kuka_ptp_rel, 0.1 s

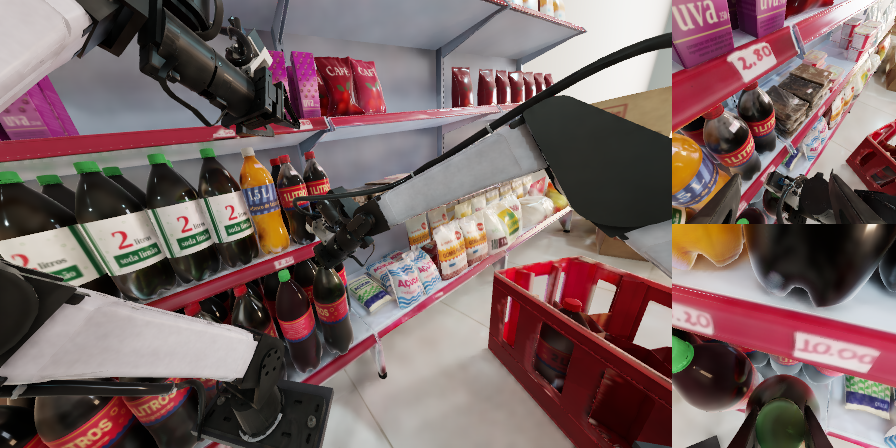R joints 64 131 107 -13 6 3, 289 266 341, 43 67 -60, 85 -53 1, 29. L joints -13 56 101 -68 -2 -1, 223 259 676, 91 -16 -38, -17 -98 0, 60. Camera -148 68 590, 91 29 -30, 25 -95 -18

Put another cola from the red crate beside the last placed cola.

R: PTP_REL {A1 -0.07, A2 0.73, A3 1.00, A4 -0.18, A5 -0.28, A6 -0.20}
R: GRIP(0.0)
L: GRIP(59.7)
